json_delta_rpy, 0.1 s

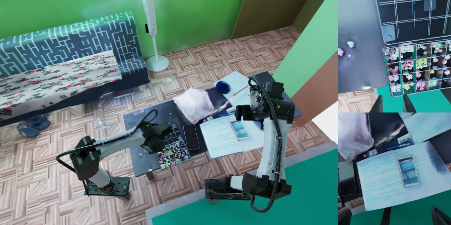R 277 -349 310, 47 1 -88, 2 -100 0, 92. L 174 62 99, 5 -9 -99, 26 -96 10, 21. Camera -142 -20 993, 52 2 -85, 3 -100 -1

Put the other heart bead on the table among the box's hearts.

{"left": {"position": {"x": 3.1, "y": 7.0, "z": -1.3}, "rotation": {"roll": 0.1, "pitch": 0.2, "yaw": 0.1}}}
